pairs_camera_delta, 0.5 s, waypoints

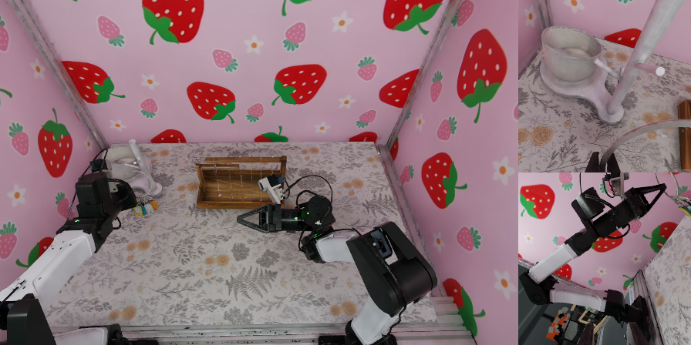R -41 115 740, -99 -4 -11, -11 25 96, 23. L -390 47 855, -13 -33 94, 96 -29 3, 6. Camera 883, 0 -63 -78

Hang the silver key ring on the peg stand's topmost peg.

R: position x=+0 y=+0 z=+0 grip=+1 | L: position x=-3 y=-12 z=-5 rotation rx=+1.6 ry=+0.0 rz=-0.9 grip=-4
